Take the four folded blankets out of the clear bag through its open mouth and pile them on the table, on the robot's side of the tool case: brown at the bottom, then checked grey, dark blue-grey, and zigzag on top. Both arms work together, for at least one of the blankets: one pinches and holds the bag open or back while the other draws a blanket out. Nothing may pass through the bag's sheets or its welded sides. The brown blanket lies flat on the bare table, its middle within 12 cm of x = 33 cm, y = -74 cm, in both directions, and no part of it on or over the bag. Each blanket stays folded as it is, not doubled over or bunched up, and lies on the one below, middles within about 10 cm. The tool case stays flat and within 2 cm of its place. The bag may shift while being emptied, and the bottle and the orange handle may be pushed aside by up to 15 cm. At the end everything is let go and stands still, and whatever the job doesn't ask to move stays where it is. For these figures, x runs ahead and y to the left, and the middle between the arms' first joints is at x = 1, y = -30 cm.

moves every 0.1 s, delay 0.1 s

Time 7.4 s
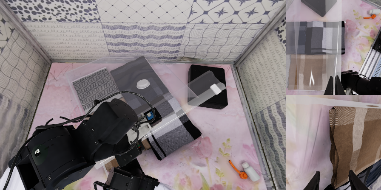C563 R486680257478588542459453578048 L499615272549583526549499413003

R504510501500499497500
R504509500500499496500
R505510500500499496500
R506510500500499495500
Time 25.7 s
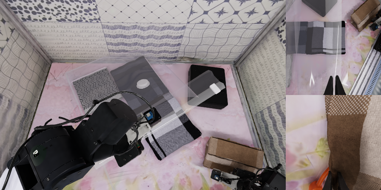C563 R595687245511593534528464589009 L498615272548583527549500413003

R504497502
R504497502
R504497502
R504497502
R504492503502501498492
R503487504503501498492
R503475507505500498492
R504463510507500496492
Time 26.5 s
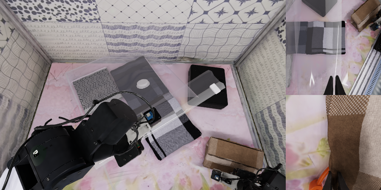C563 R595686244510594533529466589009 L498615272548583527549500413003

R504449515510499495492
R503440517512499495492
R501428518514499495492
R499420519515500496492
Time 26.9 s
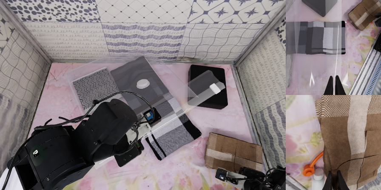C563 R595672247513592538527460588009 L498615272548583527549500413003

R497414519516499496492
R495412518516499497492
R493414517515499498492
R492414517515499498492
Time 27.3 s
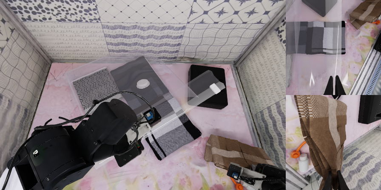C563 R595645251518585549524447582009 L498615272548583527549500413003

R493413518516499498492
R495411519517500497492
R500416527518500496492
R504421536518501495492
